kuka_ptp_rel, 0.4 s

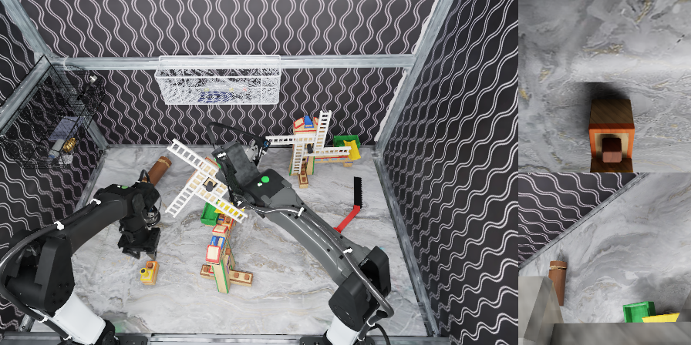R joints 43 97 98 -42 20 65, 388 -30 297, 75 24 -62, -25 -76 -60, 30. L joints -7 98 67 -72 3 -12, 239 241 79, -21 1 -98, -1 -100 -1, 45. Camera -101 -108 914, 62 1 -79, 1 -100 -1

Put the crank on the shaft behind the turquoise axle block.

R: GRIP(0.0)
L: PTP_REL {A1 -0.05, A2 -0.17, A3 -0.04, A4 0.06, A5 0.04, A6 -0.07}
L: GRIP(45.2)
